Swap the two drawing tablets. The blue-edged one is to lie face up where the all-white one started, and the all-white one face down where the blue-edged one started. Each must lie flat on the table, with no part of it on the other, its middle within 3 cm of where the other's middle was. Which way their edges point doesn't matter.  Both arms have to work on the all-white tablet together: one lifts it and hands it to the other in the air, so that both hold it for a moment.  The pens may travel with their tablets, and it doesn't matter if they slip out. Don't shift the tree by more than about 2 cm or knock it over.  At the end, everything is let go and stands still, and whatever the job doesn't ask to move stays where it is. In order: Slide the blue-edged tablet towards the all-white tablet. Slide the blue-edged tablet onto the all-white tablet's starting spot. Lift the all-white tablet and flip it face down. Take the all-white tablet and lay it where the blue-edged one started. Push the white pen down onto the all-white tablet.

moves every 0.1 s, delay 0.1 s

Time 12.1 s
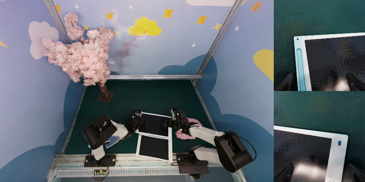C551 R566720348472581552595532501096 L514721351545565561589475461096

R494466499501488498500 L504463476503511509493
R491474501501483497500 L508467470506514513493
R491495497498479495500 L507484464507516518492
R490505495497477494500 L501496463507516522495
R489504498499476495500 L499497466509515522492
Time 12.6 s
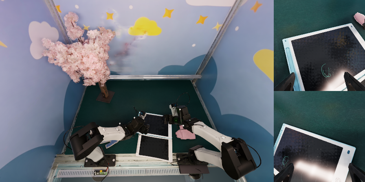C551 R561709351461578549592532523096 L519712337550569553580487441085

R487501501502476497500 L501492469510515520495
R487500503503476497500 L503490471511515519493
R486501504504476498500 L503490472512515518495
R485500505504475498500 L503491471512515518492
R486501505504475499500 L502492471512515517495
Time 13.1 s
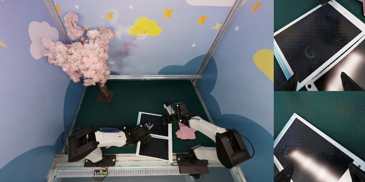C551 R555709353451578540583529547096 L522712323547575547564507424075

R485501505504475499500 L503491472512516517492
R486502503504475500500 L503491472512516516495
R486504501503475500500 L504493472512516516492
R486504501503475500500 L503496472512516516495
R486506501503475500500 L503500472511516517492
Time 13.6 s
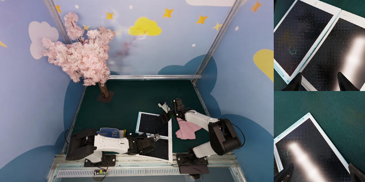C551 R547709357440575527563524574096 L526711306545579542536527411062

R486507500503475501500 L502501472511517517495
R486510498502475501500 L503503472511517516493
R487511497501476501500 L503504474511517515495
R492509495500481501500 L501503484510512512500
R494510494499484501500 L500503489509510510495
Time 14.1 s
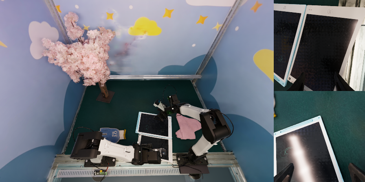C551 R541711361433573514539519590096 L528714292540584537507538408053

R495510492499486501500 L501502491508508508495
R495512493498487501500 L502502490508508507500
R495511493497489501500 L503501491507507506500
R496509492497490501500 L502500494507505505500
R497508491497492501500 L502499497506504504500
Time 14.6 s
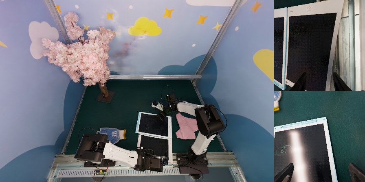C551 R539714362431572507526516595096 L529716286538585536493541409048

R497508491496492500500 L502499497506503503500
R497508491496493500500 L502499498506503503500
R497508492495493500500 L503499497506504503500
R499508490495494500500 L503498498506503503500
R500507490494496500500 L502497500505502502500
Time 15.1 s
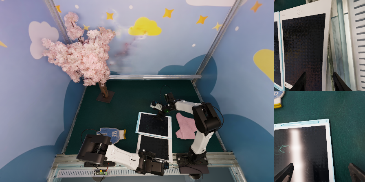C551 R537715363430572504520514597096 L529718284537586535486542411048

R501506489494497500500 L501496503505500501500
R501505489494498500500 L501495504505499501500
R501505490494499500500 L501495504505499500500
R501505490494499500500 L501495504505499500500
R501504491495499500500 L500496504504499500500
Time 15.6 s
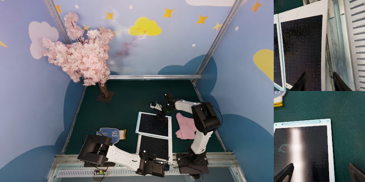C551 R537716361430572501517515597096 L530718283537586536484544412048

R501503493496499500500 L500498504
R501501496 L500499502
hold
hold
hold
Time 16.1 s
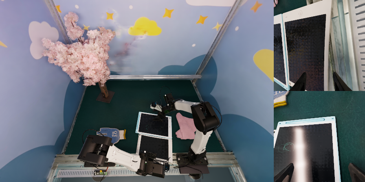C551 R537717360430571498516519597096 L530717284536585539485547413048

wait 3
R498507502 L498508500
R496514502 L496515501
R496517501 L496518501
R497515500 L495519501
R498512499 L498515501
R500512497 L500512501
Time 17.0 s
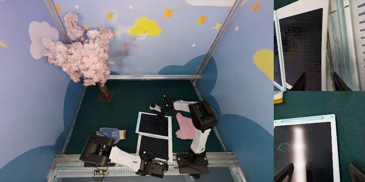C551 R536720361430571498515518597096 L529722284536585539484547413048

R500512494 L499510502
R500512493 L498510503
R500510490 L498509506
R500510487 L498509508
R500509483 L498506511503501500500
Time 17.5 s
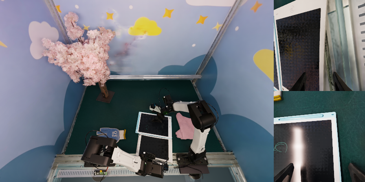C551 R536723360430571498515517597096 L530723284537584539485547413048

R500506482 L498504514507501499500
R501505480498502498500 L498502514514500499500
R502504480497502498500 L497499514521500498500
R503504483497502497500 L496497512525499497500
R504504487497503497500 L495495511528499496500
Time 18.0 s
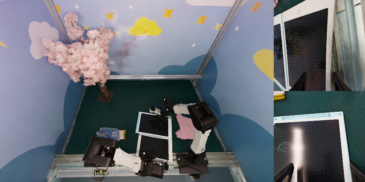C551 R535724357428569500514515598096 L531723287539578549485558420048

R504504487496502497500 L495491514529498495500
R504504487496502497500 L496487517529497495500
R504504487496502497500 L496489517522497495500
R504504487496502497500 L496486519520496495492
R504504487495502497500 L496484521519495495492
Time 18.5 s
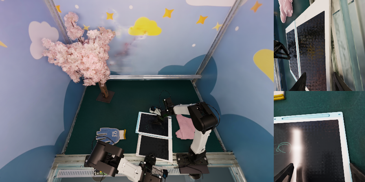C551 R535724357428569502516513598096 L531722286545561565484577439045

R503503487495501497500 L496482523521495495495
R502503486494500498500 L495482525523495495484
R501503487494499499500 L495482526524494495484
R500503488494499499500 L494485522521495496477
R500503489495499500500 L494489517516496497485
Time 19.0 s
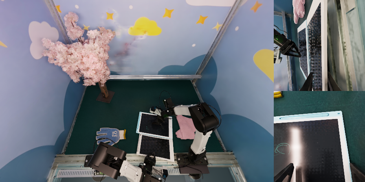C551 R536724356430571503518514597096 L532718289546546576488588454019

R500503491496499500500 L494493512512497498481
R500503493496499500500 L494497508508498498489
R500503493497499500500 L494503506504498500495
R500503494497499500500 L494507504
R500503494497499500500 L494507505
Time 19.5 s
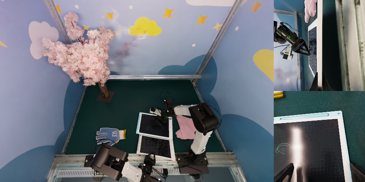C551 R536724355430571502517515597096 L532715291546536581493593463005

R500503494497499500500 L494506505
R500503494497499500500 L494506505
R500503494497499500500 L494506505
R500503494497499500500 L494506504
R500503494497499500500 L494506504
R500503494497499500500 L494506505
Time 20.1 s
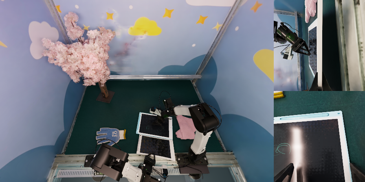C551 R536724355430571502517515597096 L532715291546535581493593464005

R500503494497499500500 L494505505
R500503494497499500500 L495505505
R500503494497499500500 L495505505
R500503494497499500500 L495505505
R500503494497499500500 L489491504
R500503494497499500500 L483477504500498500496
R500503494497499500500 L479467503501498499496
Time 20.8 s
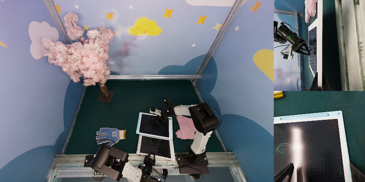C551 R536724355430571501517515597096 L531714291546536581493593463005

R511489508497502501500 L475450503503497497496
R521475523497504501500 L474437502505497495496
R528465527497511504500 L473427503507497493496
R529458530500517508500 L474421504508497491496
R522458525504518511500 L476425511509496490496
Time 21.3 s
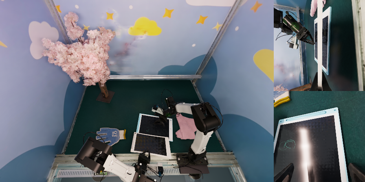C551 R542719353428569495523531592096 L521698292544536582495592462005

R515458523507518512500 L477432516509496491496
R511464524509517511500 L479441518509497492496
R510465527510517510500 L482445523508497491496
R510464529512518510500 L483447529508496490496
R510463531513518510500 L483452532509496491496
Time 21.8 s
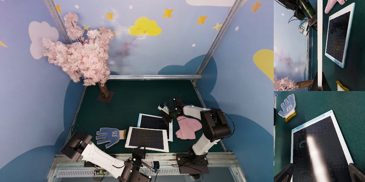C551 R547711349422563501536543583096 L514683297544531584503593464005

R508461531514518511500 L485458535509496490496
R507459531514519511500 L488462537508496489496
R506459531514518510500 L491464537506496487496
R503455530515519511500 L496466537504497484496
R501453531515520511500 L501470536501499482496
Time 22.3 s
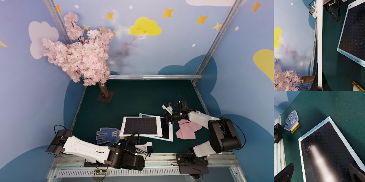C551 R548703347417555514547553570096 L505674315538522590514595471005

R500453529515519511500 L503473535500500481496
R497449530516520511500 L505474535500501478496
R494447529516520511500 L507475536499503476496
R494447528516521510500 L508477535500503475496
R492444529516522511500 L510476535500504473496
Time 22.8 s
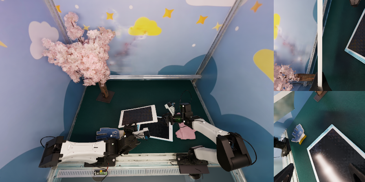C551 R546695344415547525552561560096 L501676331532522592526591469005

R490441529517524512500 L513478535501504472496
R490440529517524512500 L513478533501505472496
R491438529518524513495 L513476532502505471496
R493437531518524513495 L513472528503505471496
R495439530518523513500 L513469525505505473496
